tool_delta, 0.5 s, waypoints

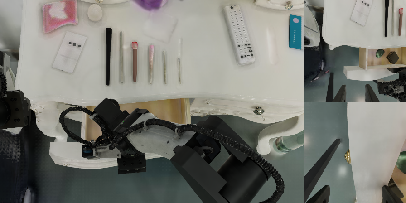R 44 924 189, 1 100 1, -11 -1 99, 70. L -192 720 245, 23 86 47, 96 -28 4, 25. Camera 895, 10 93 34, 99 -11 0

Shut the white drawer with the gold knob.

R507497506504504498501 L502501499500501500499
